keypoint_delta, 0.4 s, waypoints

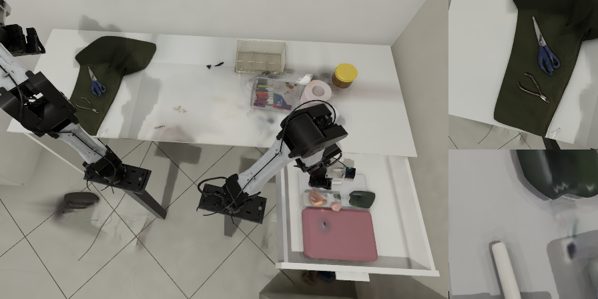R 386 956 295, 61 77 -20, -28 -2 -96, 37. L -546 558 541, -7 90 43, 98 0 18, 95. Camera 877, 0 91 41, 100 0 0

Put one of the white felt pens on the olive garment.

R499501501488503468509504539 L500500500501499500501500500
